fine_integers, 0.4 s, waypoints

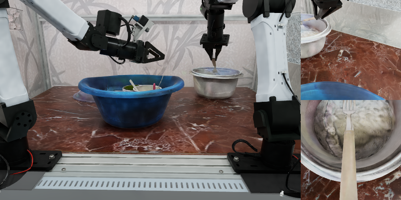R 464 -267 199, 45 -16 -88, -38 -92 -3, 15. L 290 -38 221, 28 -94 -22, -94 -31 14, 48. Camera -438 -30 303, 95 3 -31, 3 -100 0
46387,-26705,19911,29243,-5949,7533,1543,29021,-3772,22117,16545,-10605,11949,4835

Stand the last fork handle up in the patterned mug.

37508,-17851,28077,31818,-10545,4888,0,37997,5887,23394,20197,-8227,13114,4964
